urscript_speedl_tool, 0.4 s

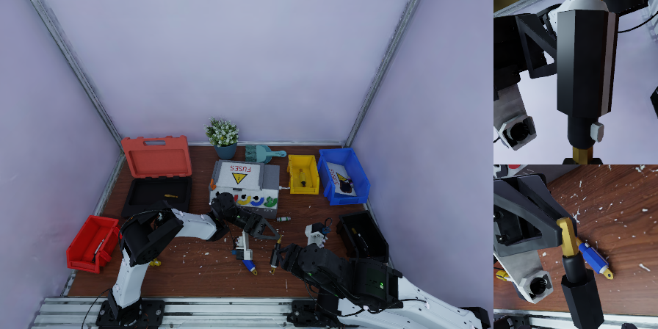R 107 669 221, -47 71 53, 74 64 -21, 54. L 84 695 293, 86 -5 -50, 22 93 29, 10. Camera 877, -1 77 64, 100 1 0

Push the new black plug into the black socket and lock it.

speedl(in_tool([0.070, -0.029, 0.003, 0.17, 0.22, 0.57]), a=5) # right
rq_move(101) # right
speedl(in_tool([-0.107, 0.010, -0.055, -0.07, -0.32, -0.40]), a=5) # left
rq_move(255) # left
